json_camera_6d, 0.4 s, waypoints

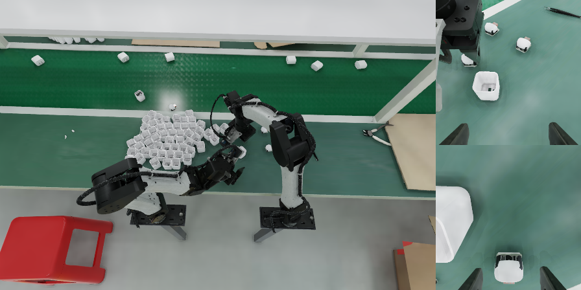R 104 -37 1039, 6 42 90, -68 -65 35, 50. L 70 71 926, 62 -29 73, 69 65 -33, 70. Camera 940, 1 -46 -89
{"right": {"position": [0.104, -0.037, 1.039], "rotation": [-0.732, 0.634, -0.249, -0.679, -0.647, 0.349], "gripper": 0.050}, "left": {"position": [0.070, 0.071, 0.926], "rotation": [0.383, -0.707, -0.595, 0.689, 0.647, -0.326], "gripper": 0.070}}

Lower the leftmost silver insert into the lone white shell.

{"right": {"position": [0.108, -0.030, 1.053], "rotation": [-0.737, 0.629, -0.247, -0.673, -0.655, 0.342], "gripper": 0.050}, "left": {"position": [0.070, 0.071, 0.926], "rotation": [0.382, -0.707, -0.595, 0.689, 0.647, -0.326], "gripper": 0.070}}
